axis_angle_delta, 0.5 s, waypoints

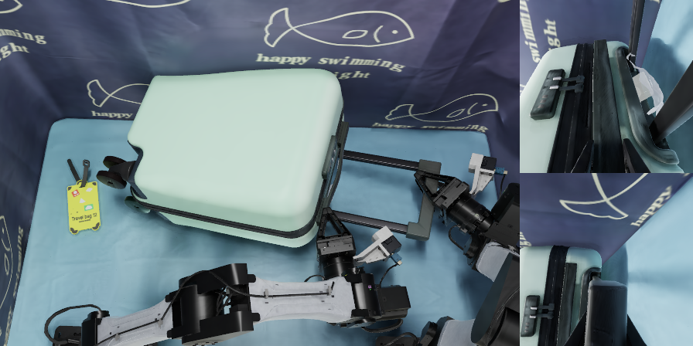R 328 -298 114, 72 65 -24, -2 -33 -94, 27. L 233 -107 143, 98 16 -9, -8 -10 -99, 26. Camera -79 10 1061, 40 1 -92, 3 -100 0

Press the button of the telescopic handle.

right position: -0.1 0.4 -3.1; rotation: -0.55 0.25 0.79 1.9; gripper: 2.4
left position: -1.1 -1.5 -1.6; rotation: 0.26 0.91 -0.33 3.8; gripper: 2.0
